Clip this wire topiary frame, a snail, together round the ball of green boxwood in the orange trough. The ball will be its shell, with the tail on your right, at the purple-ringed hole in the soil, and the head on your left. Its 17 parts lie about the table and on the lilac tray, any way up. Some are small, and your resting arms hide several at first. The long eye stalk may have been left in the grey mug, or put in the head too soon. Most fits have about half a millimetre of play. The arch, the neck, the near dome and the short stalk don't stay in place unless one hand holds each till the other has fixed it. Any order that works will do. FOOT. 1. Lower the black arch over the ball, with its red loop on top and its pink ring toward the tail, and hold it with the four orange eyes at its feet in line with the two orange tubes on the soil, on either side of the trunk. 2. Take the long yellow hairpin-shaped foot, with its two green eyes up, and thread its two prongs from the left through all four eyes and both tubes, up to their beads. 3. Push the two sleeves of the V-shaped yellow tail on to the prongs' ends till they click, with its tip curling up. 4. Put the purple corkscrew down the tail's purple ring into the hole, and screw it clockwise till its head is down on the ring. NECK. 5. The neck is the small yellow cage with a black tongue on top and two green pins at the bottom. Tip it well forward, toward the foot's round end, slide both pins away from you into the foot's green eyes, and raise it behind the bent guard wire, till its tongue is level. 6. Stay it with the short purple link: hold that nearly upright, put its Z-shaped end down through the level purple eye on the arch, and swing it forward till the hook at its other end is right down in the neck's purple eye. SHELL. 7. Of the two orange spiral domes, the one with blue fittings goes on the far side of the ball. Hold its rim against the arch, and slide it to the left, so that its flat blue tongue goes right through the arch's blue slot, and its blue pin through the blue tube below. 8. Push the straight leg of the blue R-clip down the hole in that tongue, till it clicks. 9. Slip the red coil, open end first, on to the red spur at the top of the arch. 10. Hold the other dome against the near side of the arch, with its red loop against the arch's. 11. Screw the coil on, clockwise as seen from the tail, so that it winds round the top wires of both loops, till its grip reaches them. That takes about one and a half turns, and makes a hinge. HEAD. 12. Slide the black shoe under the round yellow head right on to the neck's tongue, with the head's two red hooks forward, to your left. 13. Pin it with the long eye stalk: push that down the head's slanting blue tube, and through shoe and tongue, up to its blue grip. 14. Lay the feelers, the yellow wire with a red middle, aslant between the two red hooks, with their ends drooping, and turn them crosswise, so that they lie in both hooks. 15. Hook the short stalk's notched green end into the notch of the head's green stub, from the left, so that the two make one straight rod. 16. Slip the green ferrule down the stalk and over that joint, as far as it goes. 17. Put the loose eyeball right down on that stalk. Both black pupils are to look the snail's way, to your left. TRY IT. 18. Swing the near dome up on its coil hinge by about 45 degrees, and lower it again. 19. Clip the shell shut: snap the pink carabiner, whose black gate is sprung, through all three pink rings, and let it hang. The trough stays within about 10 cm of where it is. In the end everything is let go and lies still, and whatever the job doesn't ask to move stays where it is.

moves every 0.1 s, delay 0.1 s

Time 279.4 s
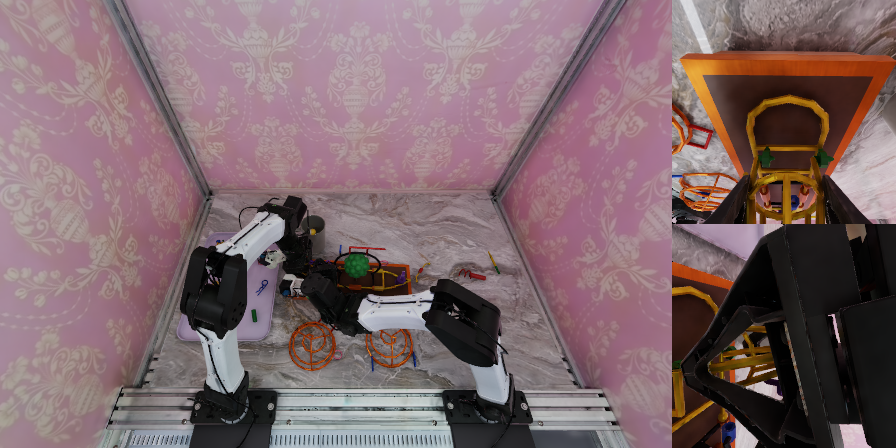C551 R489685371480532593498405532010 L480698371530595498506500600051

R500504500
R500504500
R500502500499499499491
R499500499500500500491
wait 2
R500500500500500501514
R500500500500500501507
R500500500499500502505
R499496500499501506500
